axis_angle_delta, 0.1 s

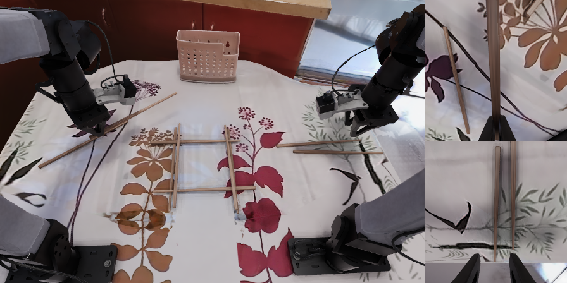R 259 -360 115, 0 0 -100, 100 -3 0, 32. L 272 244 101, -2 1 -100, -80 -60 1, 6. Camera -80 -2 545, 58 -4 -82, -4 -100 2

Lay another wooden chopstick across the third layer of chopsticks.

right position: 0.0 0.0 0.0; gripper: 3.3
left position: 0.3 -1.1 -0.1; rotation: 0.02 -0.50 0.87 1.7; gripper: 0.0
